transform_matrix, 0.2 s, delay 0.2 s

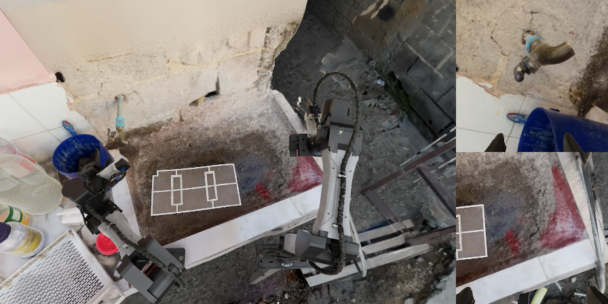R 273 -273 313, 45 2 -89, 0 -100 -2, 93. L 286 390 254, 99 11 -10, -4 -42 -91, 50. Camera -137 -9 965, 52 -2 -85, -3 -100 1
right matrix: 0.891 0.004 0.453 0.273 -0.005 -1.000 0.017 -0.273 0.453 -0.017 -0.891 0.313; gripper: 0.093
left matrix: 0.145 -0.044 0.989 0.286 -0.899 -0.422 0.113 0.390 0.413 -0.905 -0.101 0.254; gripper: 0.050

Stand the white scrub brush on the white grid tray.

left matrix: 0.336 0.011 0.942 0.270 -0.638 -0.733 0.236 0.405 0.693 -0.680 -0.239 0.237; gripper: 0.052
